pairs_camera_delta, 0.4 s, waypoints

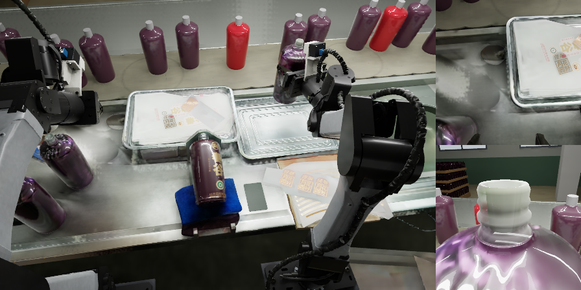R 212 -224 786, -34 -74 58, 94 -26 21, 81. L -285 -79 619, -2 -10 99, 100 -3 2, 41. Camera 711, 1 -60 -80

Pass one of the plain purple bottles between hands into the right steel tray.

R: position x=+23 y=+30 z=+63 rotation rx=+0.0 ry=+1.0 rz=+1.5 grip=-40 | L: position x=-61 y=+32 z=-6 rotation rx=+1.8 ry=-9.4 rz=-10.9 grip=+1
